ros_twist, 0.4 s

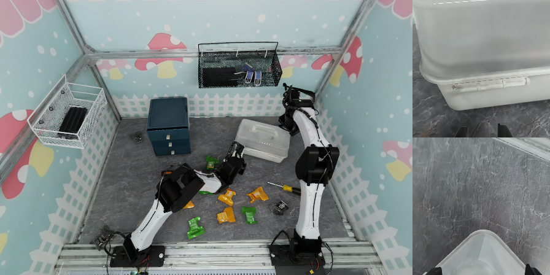R 525 -380 150, 31 -35 -88, -88 -46 -13, 60. L 426 -126 54, 84 -43 -32, -45 -89 -1, 22. Camera -119 45 883, 63 0 -78, -1 -100 0

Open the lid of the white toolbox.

right_twist: {linear: {x: 0.001, y: 0.000, z: -0.051}, angular: {x: 0.03, y: 0.14, z: 0.00}}
right_gripper: {position: 0.060}
left_twist: {linear: {x: 0.059, y: -0.030, z: 0.001}, angular: {x: 0.00, y: 0.00, z: -0.01}}
left_gripper: {position: 0.021}
